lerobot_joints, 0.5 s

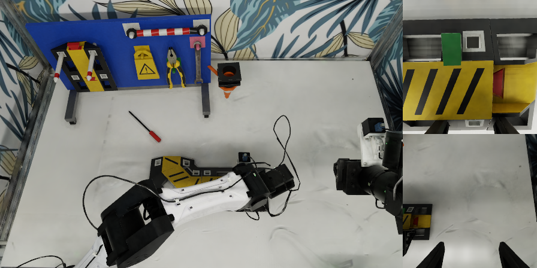R joints -4 53 57 -57 -2 -3, 249 -317 219, 58 0 -82, -1 -100 0, 64. L joints -64 130 100 -53 -12 -62, 237 -92 23, 23 -1 -97, -2 -100 0, 47. Camera -10 -2 861, 48 2 -88, 1 -100 -2
{"right_j1.pos": -4.2, "right_j2.pos": 53.4, "right_j3.pos": 56.9, "right_j4.pos": -57.3, "right_j5.pos": -1.7, "right_j6.pos": -2.9, "right_grip.pos": 70, "left_j1.pos": -64.0, "left_j2.pos": 130.4, "left_j3.pos": 100.2, "left_j4.pos": -53.3, "left_j5.pos": -12.4, "left_j6.pos": -62.5, "left_grip.pos": 52}

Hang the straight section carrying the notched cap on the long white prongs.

{"right_j1.pos": -4.2, "right_j2.pos": 53.4, "right_j3.pos": 56.9, "right_j4.pos": -57.3, "right_j5.pos": -1.7, "right_j6.pos": -2.9, "right_grip.pos": 70, "left_j1.pos": -64.1, "left_j2.pos": 128.7, "left_j3.pos": 100.5, "left_j4.pos": -54.6, "left_j5.pos": -13.5, "left_j6.pos": -62.4, "left_grip.pos": 39}
